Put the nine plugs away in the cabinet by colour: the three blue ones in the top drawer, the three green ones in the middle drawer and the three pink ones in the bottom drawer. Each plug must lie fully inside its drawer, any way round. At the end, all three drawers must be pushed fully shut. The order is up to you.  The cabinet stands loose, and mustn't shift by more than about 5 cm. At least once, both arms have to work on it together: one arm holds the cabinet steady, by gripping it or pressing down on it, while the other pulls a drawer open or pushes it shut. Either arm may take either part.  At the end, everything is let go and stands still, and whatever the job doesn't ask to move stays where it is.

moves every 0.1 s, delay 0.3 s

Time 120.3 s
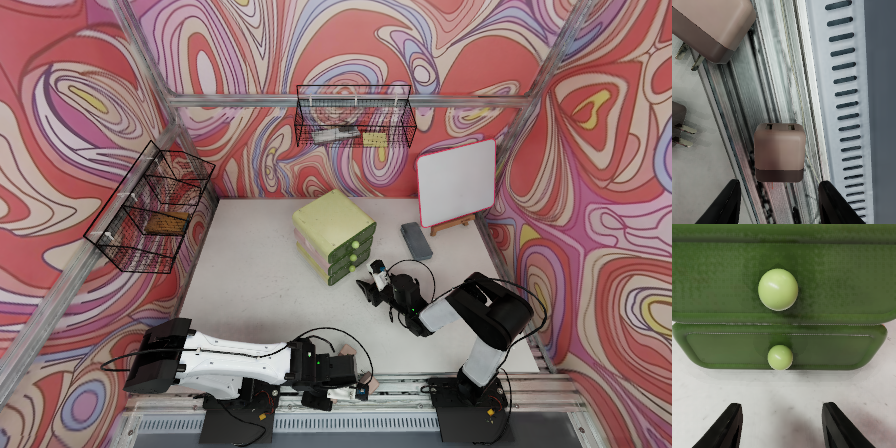C550 R523707367439534572576499565051 L496711282517599497480501402051

R507513492
R507511493
R506508493
R506508493
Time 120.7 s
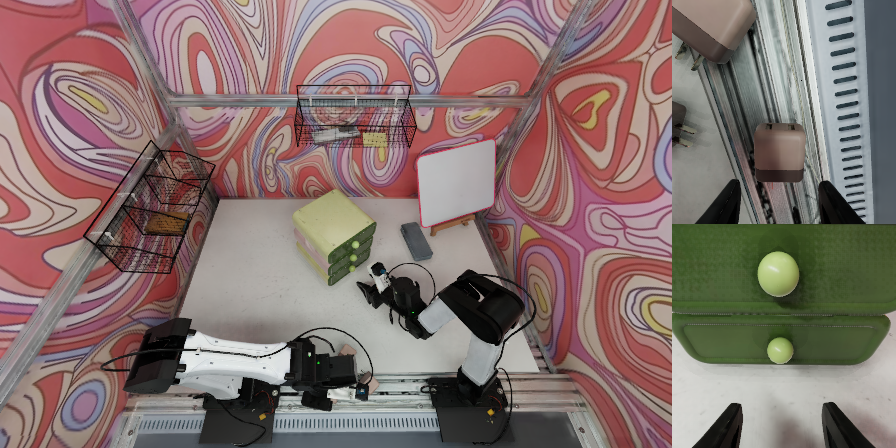C550 R523709366439533572576499565051 L496711282516599497480501402051

R506509493
R507510493497500498500
R506509494
R504505497
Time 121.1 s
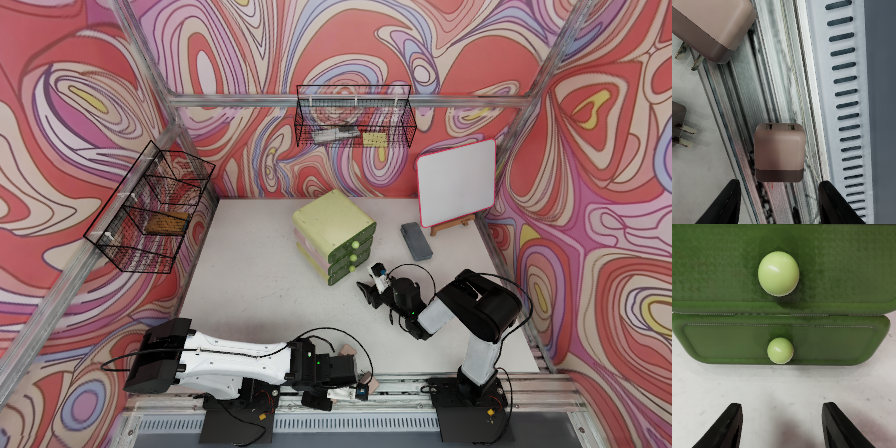C550 R523709366439532572576499565051 L496711282516599497480501402051

R502503499
hold
hold
hold
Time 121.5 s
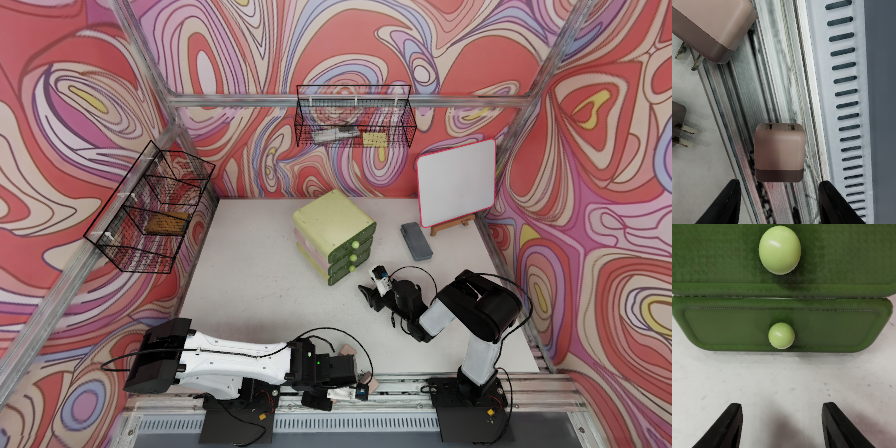C550 R524711364439535571576500565051 L496711282516599497480501402051

R496501504
R492502509
R484502517500501500500
R478500523
R482499520
R485501516500502500500
